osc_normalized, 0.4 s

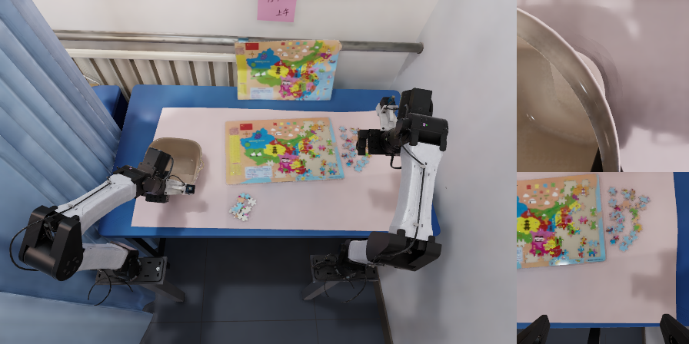R 271 -390 306, 46 -1 -89, -2 -100 0, 95. L 258 250 68, 36 -3 -93, -93 11 -36, 3. Camera -190 -38 981, 49 -3 -87, -2 -100 2

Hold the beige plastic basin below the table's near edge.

[0.000, 0.000, 0.000, 0.000, 0.000, 0.000, -1.00, -0.039, -0.025, 0.200, 0.000, 0.006, 0.000, 1.00]
